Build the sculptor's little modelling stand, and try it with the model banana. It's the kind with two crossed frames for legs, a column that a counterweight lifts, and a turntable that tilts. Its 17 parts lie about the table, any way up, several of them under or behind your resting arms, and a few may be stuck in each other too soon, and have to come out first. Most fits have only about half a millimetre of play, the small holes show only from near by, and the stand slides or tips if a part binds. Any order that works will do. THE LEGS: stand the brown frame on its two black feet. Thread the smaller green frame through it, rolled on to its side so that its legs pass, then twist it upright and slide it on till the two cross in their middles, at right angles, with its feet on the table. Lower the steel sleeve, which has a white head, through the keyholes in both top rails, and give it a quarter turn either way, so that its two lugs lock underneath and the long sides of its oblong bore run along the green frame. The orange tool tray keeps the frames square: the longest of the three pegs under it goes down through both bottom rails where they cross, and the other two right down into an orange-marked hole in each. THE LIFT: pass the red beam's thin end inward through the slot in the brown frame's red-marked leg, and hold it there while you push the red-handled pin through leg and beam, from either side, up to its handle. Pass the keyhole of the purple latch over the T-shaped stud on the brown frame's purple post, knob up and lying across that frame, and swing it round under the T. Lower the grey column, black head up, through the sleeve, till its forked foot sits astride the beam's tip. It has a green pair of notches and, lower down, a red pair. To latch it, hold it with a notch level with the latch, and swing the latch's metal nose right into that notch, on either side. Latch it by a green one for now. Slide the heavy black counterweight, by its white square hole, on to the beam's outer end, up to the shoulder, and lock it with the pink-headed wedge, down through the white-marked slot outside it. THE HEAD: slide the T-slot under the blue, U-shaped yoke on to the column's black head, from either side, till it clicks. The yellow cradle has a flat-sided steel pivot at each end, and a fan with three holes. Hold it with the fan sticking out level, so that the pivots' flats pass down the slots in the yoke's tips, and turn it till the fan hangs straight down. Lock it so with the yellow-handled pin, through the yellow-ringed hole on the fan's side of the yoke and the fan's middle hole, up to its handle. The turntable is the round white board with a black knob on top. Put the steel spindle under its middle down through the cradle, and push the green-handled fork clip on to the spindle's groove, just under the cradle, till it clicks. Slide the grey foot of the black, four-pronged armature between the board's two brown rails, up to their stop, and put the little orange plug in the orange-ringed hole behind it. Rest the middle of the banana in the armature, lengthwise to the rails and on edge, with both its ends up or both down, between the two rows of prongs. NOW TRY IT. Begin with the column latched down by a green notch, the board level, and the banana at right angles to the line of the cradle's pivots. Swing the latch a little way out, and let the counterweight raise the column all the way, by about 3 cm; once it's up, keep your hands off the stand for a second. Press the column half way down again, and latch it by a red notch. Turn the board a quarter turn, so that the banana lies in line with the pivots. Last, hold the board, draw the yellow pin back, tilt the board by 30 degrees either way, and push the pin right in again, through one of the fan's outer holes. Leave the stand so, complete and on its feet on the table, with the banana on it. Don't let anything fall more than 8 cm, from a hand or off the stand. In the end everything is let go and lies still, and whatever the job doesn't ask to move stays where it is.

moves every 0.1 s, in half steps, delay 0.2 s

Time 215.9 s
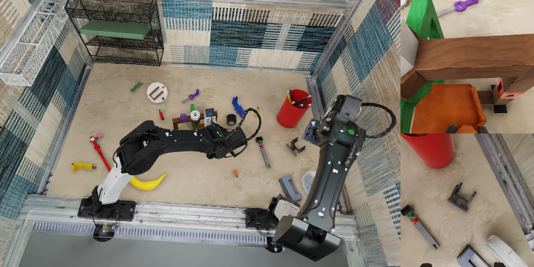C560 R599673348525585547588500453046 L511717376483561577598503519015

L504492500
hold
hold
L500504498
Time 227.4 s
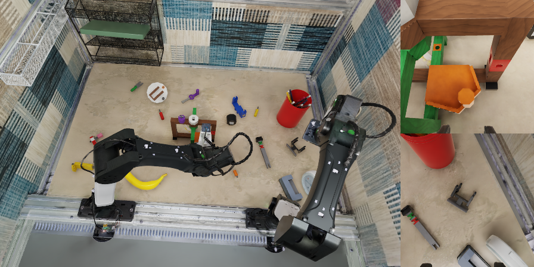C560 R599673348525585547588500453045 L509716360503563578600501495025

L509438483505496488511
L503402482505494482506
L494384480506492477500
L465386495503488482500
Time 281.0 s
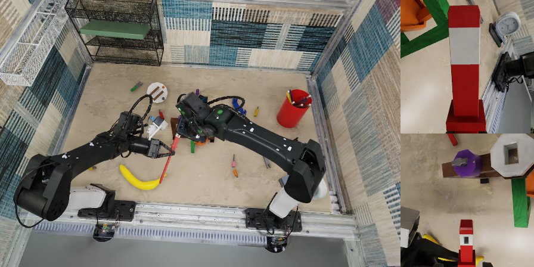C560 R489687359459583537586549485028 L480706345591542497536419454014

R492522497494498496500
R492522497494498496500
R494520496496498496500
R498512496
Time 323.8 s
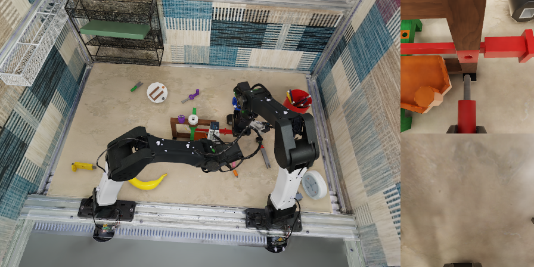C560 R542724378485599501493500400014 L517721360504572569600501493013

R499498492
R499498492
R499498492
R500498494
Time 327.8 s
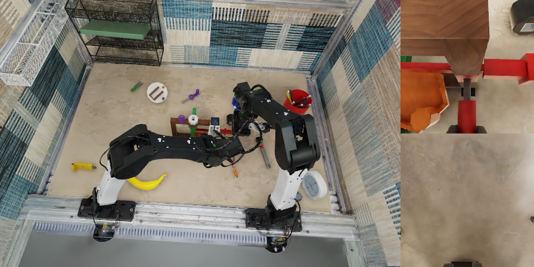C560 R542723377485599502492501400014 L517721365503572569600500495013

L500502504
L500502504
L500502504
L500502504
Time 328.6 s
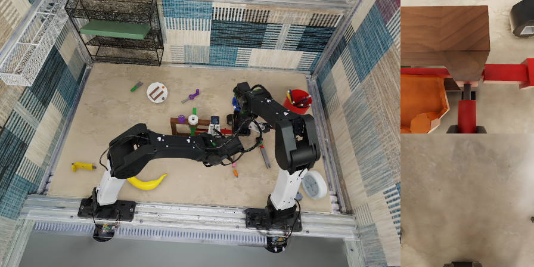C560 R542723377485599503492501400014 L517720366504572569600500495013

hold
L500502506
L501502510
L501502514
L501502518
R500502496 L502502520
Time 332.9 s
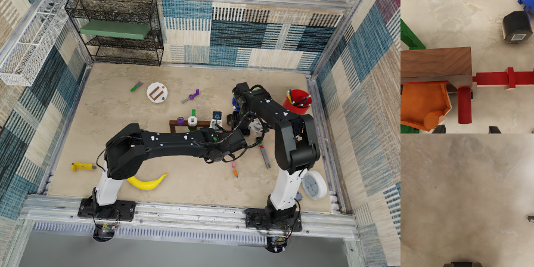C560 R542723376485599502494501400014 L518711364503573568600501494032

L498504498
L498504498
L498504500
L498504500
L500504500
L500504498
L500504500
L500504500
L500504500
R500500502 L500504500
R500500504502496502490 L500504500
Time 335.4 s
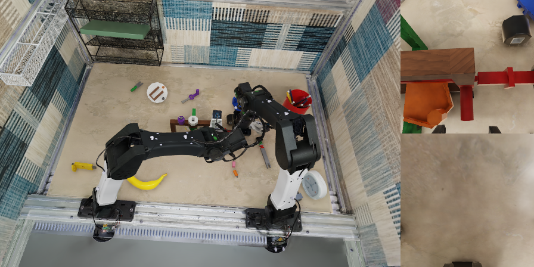C560 R542724378483598503495503400014 L518710365503573569600501494032

R500496498
R500496498
R500496498
R500496498
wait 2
R496496502500498500490
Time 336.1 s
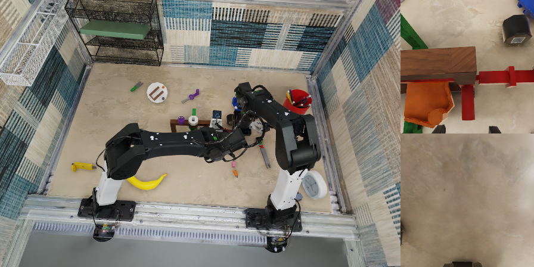C560 R542724378483599504496503400014 L518710365503573569600502494032

R496494504502496500490
R496494504
R496494504
R496494504
R496494504
R496494504
R496496502
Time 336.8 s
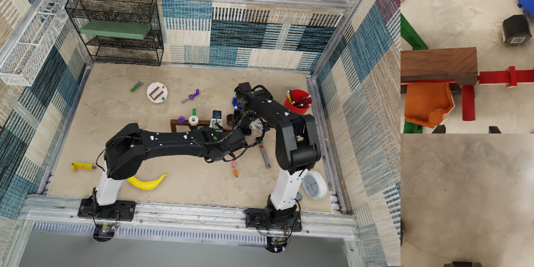C560 R542724378484599504497504400014 L518710365503573569600502494032

R496498502
hold
hold
hold
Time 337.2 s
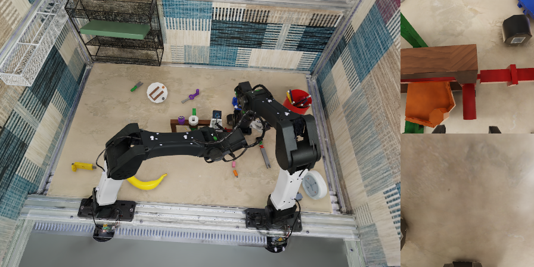C560 R543723379484599505497504400014 L518710365503573569600502494032

hold
hold
R500500500500500500521
R500502500500500500521
R500502498500500500517
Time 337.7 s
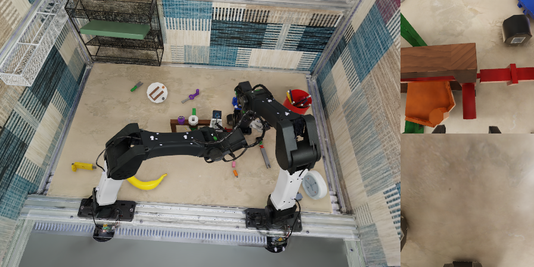C560 R542723379484599505497504400015 L518710365503573569600502494032

R504508494
R505512492
R505512492
R509496491
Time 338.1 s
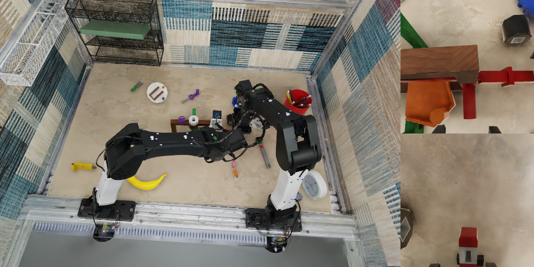C560 R542721380483598507497506400033 L518710365503573569600501494032

R511480489
R515448489
R517414491
R514424497
R511454489
R509490481492500497500
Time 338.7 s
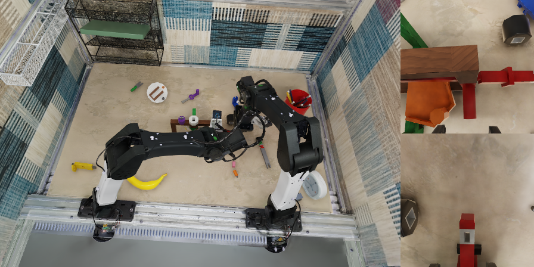C560 R543714380483598507497507400033 L518710365503573569600501494032

R509506483490500497500
R505504492494500496500
R506504496
R504504498
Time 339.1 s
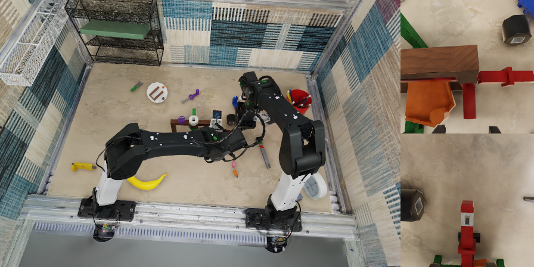C560 R543710379483598506497506400033 L518710365503573569600501494032

R504504500
R502504502
R502504504
R502504504
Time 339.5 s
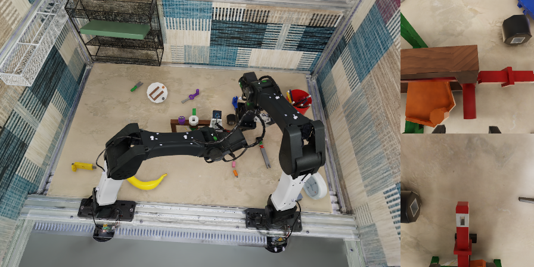C560 R544710378483598505498505400033 L518710365503573569600501494032

R502504502
R502506500
R502504500
hold
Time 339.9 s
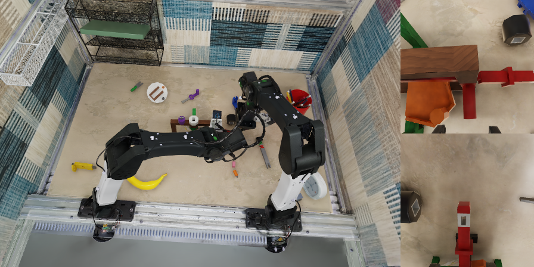C560 R544710378483599505498505400033 L518710365503573569600502494032

hold
R493496515506490498500 L494470498
R488492527511482493500 L486442497
R483488535513476491500 L482422497500502498500
R481488538515472491500 L472398504500502494500
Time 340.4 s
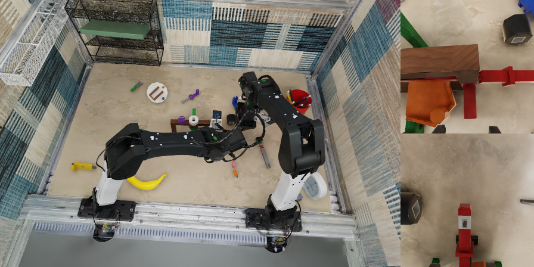C560 R544710379485599505499505400033 L517710364502573568600503494032

R477492538517470491500 L460382507499500490500
R477494538517470489500 L453374512499500490500
R482496528513476491500 L461400511499500492500
R479494534515476491500 L453414512498502494500
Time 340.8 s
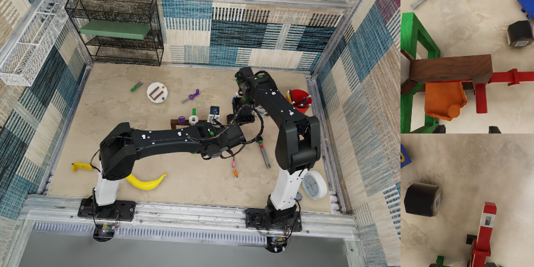C560 R542709385488599510511511401033 L514702365502573568600503494032

R477494538517474491500 L445424510496502496500
R474494546519472490500 L433416513496502494500
R477496536515478493500 L446426508496502494500
R477496536515478493500 L442430505496502494500
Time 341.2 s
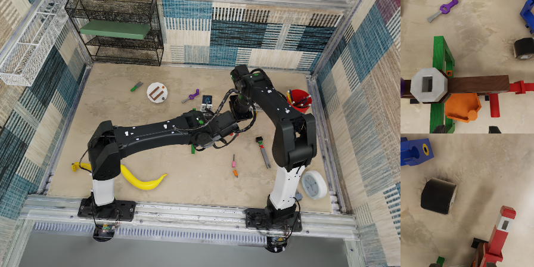C560 R540709389492599514523516404033 L507692367502574567600502495032

R475496538517476491500 L436440503496504496500
R468496547521472488500 L422434508496504496500
R473496536517478491500 L438444505496502494500
R471498538517476491500 L436448501496504494500
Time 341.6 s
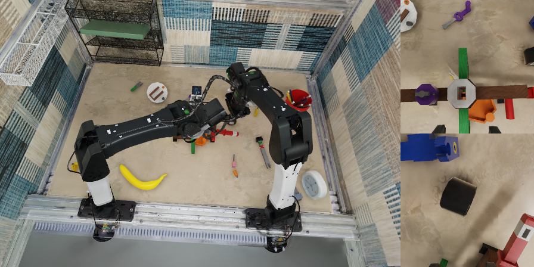C560 R538709394494598519533520408033 L499684370502575566600501496032

R471496542517476491500 L432458499494504496500
R466496551521472488500 L416456501494504498500
R471496538517478491500 L434458499498504496500
R469498539517478491500 L433460493498506496500
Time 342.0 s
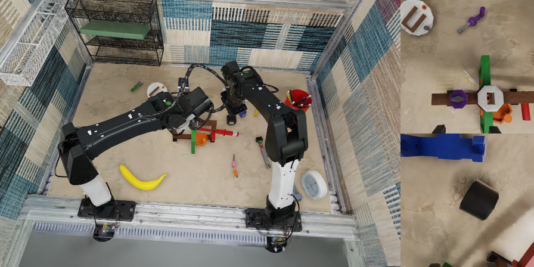C560 R536709398497597523543522412033 L490680372502576565600501496032

R467496543519476488500 L429466490498506496500
R462498549521472488500 L413468493496504496500
R467496539517478491500 L435468493498504494500
R467496539517478491500 L439470487500506494500
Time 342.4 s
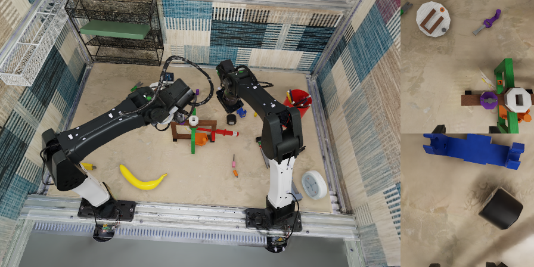C560 R532710404500596529555525420033 L477675373501577564600501498032

R465496543519476488500 L434480483498508496500
R460496549523474486500 L416484483498506496500
R465498537519480490500 L439478487500506494500
R463496537519478490500 L444482478502508494500
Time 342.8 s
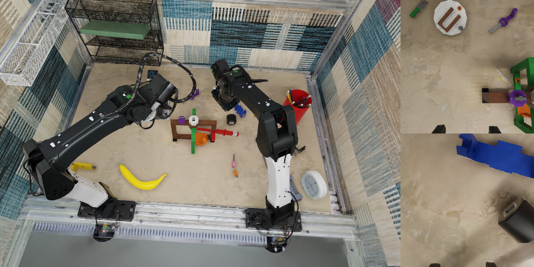C560 R529711408502594534564525428033 L465674373500578562600501499032

R461496541519478488500 L442490475502510494500
R456496550523474486500 L424498472502508496500
R461498539519480490500 L448486480506506494500
R461498535519480488500 L456490479507508491500
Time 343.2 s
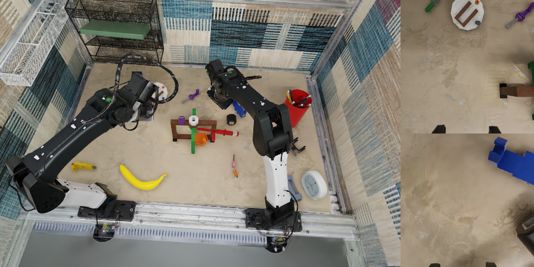C560 R525713412504592540573525436033 L453674370499579561600501499032

R459494539521478486500 L456504475506510494500
R452494546523476484500 L435516469504508496500
R459494535519480490500 L460500477507508493500
R459496535519480488500 L470504478509510493500
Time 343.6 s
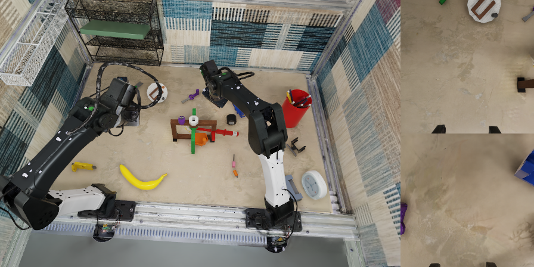C560 R521714416506589545581522445033 L442677366499580560600502500032

R459496537521480486500 L472518476508512495500
R451498542523476484500 L457534469506508496500
R456498532519482488500 L474514480510508495500
R451498536521478486500 L498492494511510493500
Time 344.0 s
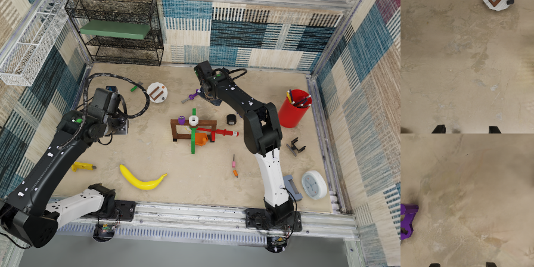C560 R517716420507586550587519455033 L433683361498581559600502500032

R445496543525476484500 L513480507511512493500
R449492540523478486500 L513480509511508493500
R449496534521478484500 L511482507509506493500
R450494530521480486500 L508482505509504493500
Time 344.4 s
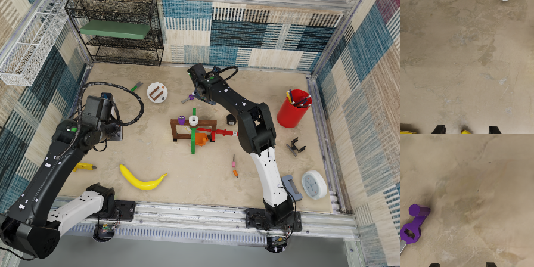C560 R512718424509582556593513466033 L430685359499581559600503498032

R452490532523482486500 L506484504507504493500
R460490525519486490500 L504486502506502496500
R462490523517488493500 L502492502
R466488523518490495500 L502496502
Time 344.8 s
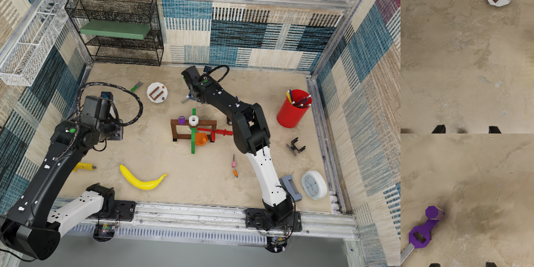C560 R507720427510579561597506475033 L431684360502579561600500496032

R464488521518490495500 L502496500
R461490519516490495500
R459492519516490495500
R461492519516490497500
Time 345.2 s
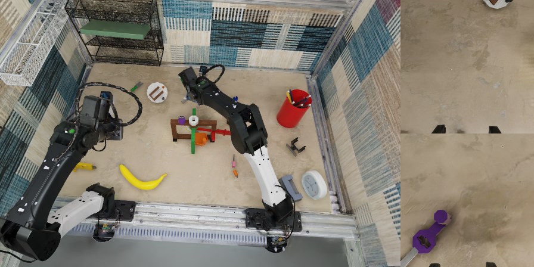C560 R505721428512576564598502480033 L432684360503578562600500495032

R467490515514492499500
R473486512512496501500
R477486510512498503500
R477486510510498505500
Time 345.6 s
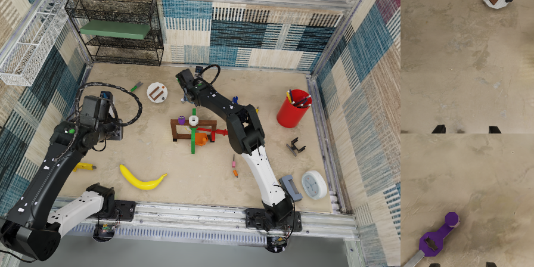C560 R503722429512574566599498484033 L432684360503578562600500495032

R477488508510498505500
R477490508508498505500
R480492506508498503500
R486494505
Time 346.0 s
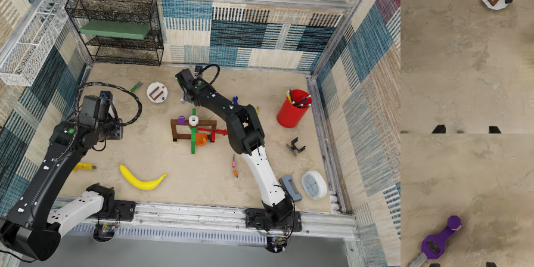C560 R502721430512573567599499484033 L432683360503578562600500495032

R494498504
hold
hold
R502502500
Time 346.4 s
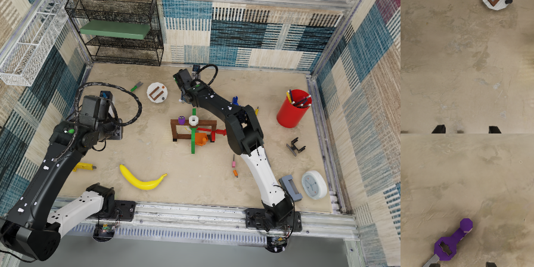C560 R499720431510570570599501485033 L432683360503578562600500496032

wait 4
R507518517
R513532533
R515538537
R517538535
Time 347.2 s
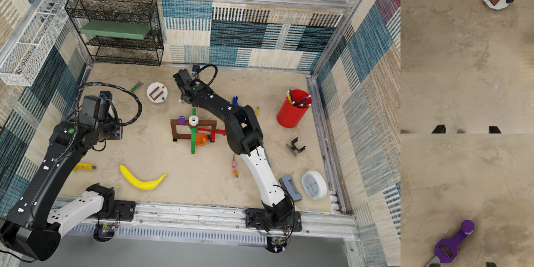C560 R499721432510570571599501486033 L431683360503578562600500496032

R515526533
R505514534500500506500
R500508528501500508500
R500508520500498506500
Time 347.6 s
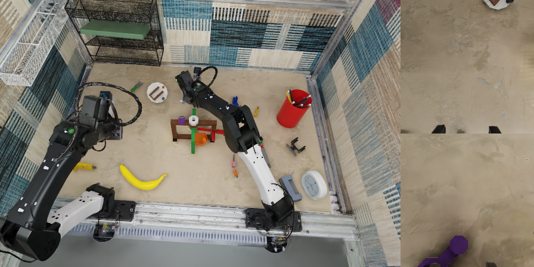C560 R502728436512571569599498484033 L431683360503578562600500496032

R503512514
R503514514
R501514518
R503516518
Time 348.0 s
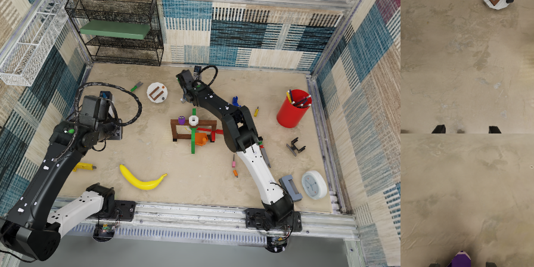C560 R502729439512570570599499484033 L431683360503578562600500496033

R503512516496498504500
R503508508496498504500
R502504504496498504500
R502504500496498504500
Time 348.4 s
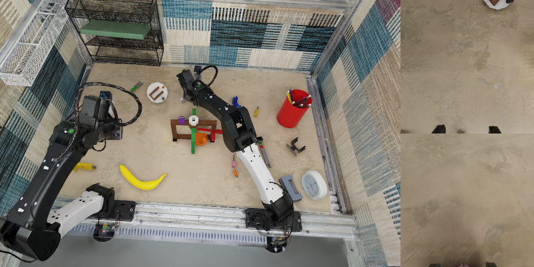C560 R502731442512570571599500484033 L431683360503578562600500496033

R502504500
R504504500
R504502500
R504502500
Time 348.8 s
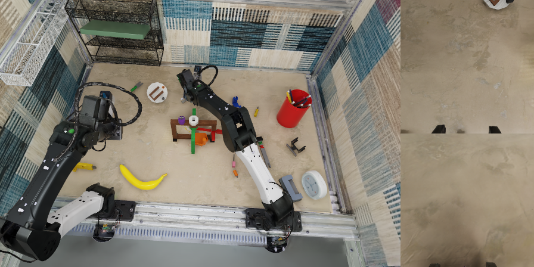C560 R501731442511570571599500485033 L431683360503578562600500496033

hold
hold
R500500496
hold
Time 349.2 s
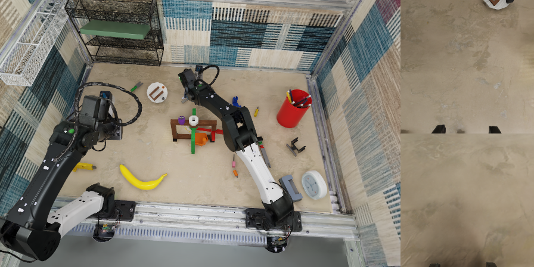C560 R502732442510571570599501485033 L431683360503578562600500496033

R500494498
R498490500
R498488502
R498486502
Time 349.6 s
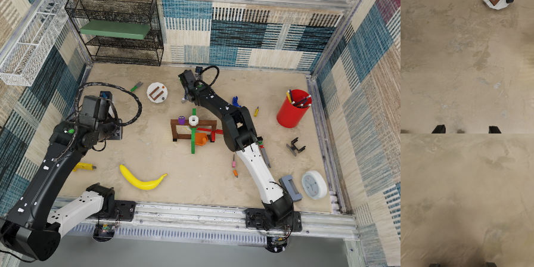C560 R502733441510572569599501485033 L431683360503578562600500496033

R498486504502500500466
R498486502502500500466
R498488502502500500487
R500490502502500500487
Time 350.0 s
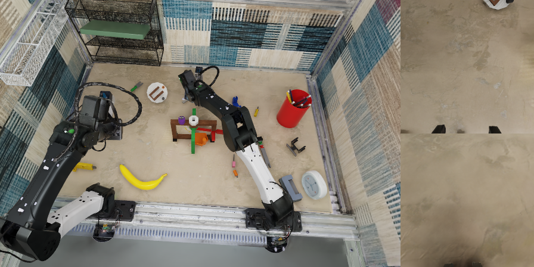C560 R502733441510572569599501485013 L431683360503578562600500496033

R500490502502500500487
R500490502
R500490502
R500490502
R500492502
R500492502
R500492502
R500492502
R500492502
R500494502
hold
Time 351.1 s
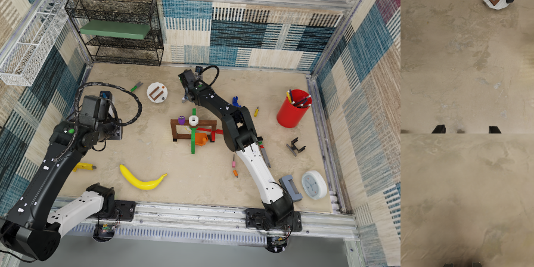C560 R502733442510571569599501485013 L431683360503578562600500496033

hold
hold
R502484500 L528490502500506496500
R502468500 L558482501499512490500
R502452500 L578474502499516486500
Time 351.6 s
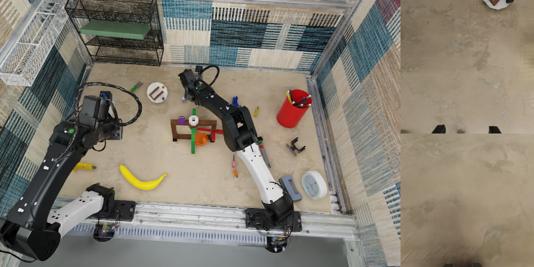C560 R502732442510571570599501485013 L432683360503578562600500496033

R493430493500492502490 L580476500499514484500
R487418483498484500490 L578478500497510484500
R480414474496478500490 L578476500497510484500
R475424462494472500490 L577474504497510484500
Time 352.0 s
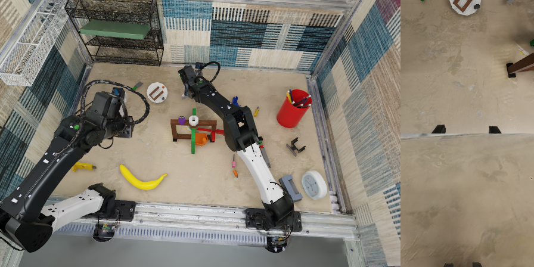C560 R502725442509571570599501486013 L445679360515577562598493484033

R468440450492468501490 L575474504497510484500
R463454441490464499490 L577474504497512484500
R462478453490470499490 L558480503499508486500
R460480449490468499490 L563480505499510484500
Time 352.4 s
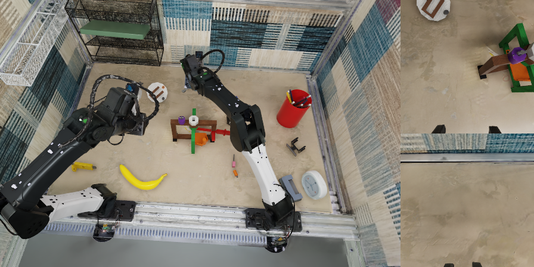C560 R502707438502569572600501496013 L457674360526577559596486476033

R461480443490466499490 L571478504499512484500
R463472433488464499490 L585472505499516482500
R466474449492470501490 L569478505499512484500
R463470445494468502490 L538488503499506488500
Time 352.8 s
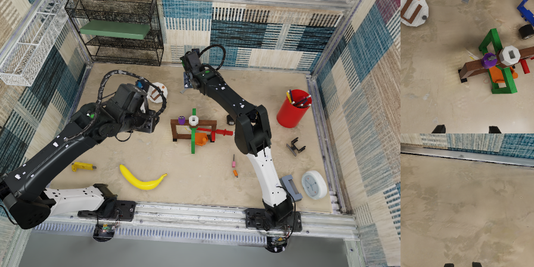C560 R499700432495570571600501507013 L465671360532576557594481472033

R465478435492466501490 L518494503499502492500
R462478425492462499490 L510496503
R463484441494468500490 L510498503
R463484437494466500490 L508498503
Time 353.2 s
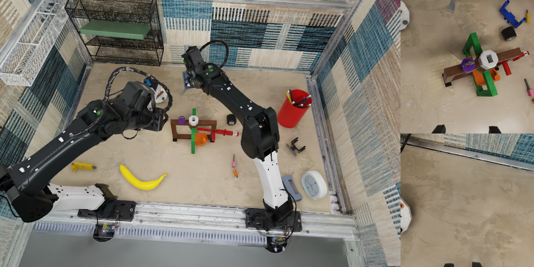C560 R497690424485571569598501521013 L473669360539574555592477467033

R466488428494464500490 L510498503
R465490418492460501490 L508498501
R461488409494456500490 L506500502
R456488405496452502490
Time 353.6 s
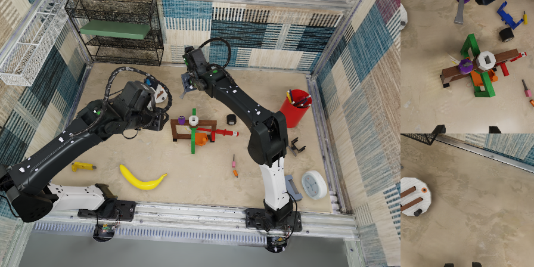C560 R494683414476571567594500534013 L474668360540573555591475467033

R459500413496456502490
R458516423498458502490
R457528437498462504490
R457536445498466504490
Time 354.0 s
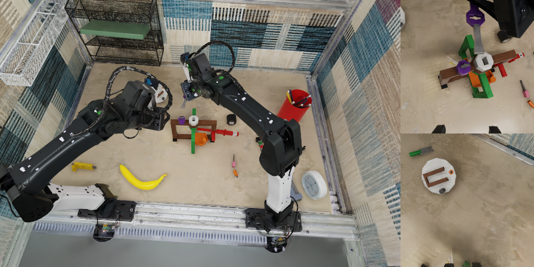C560 R492678401465571561586499551013 L474668361541573555591475466033

R459530459498472504490
R461526469498478506490
R464524477498480506490
R468528478498482506490
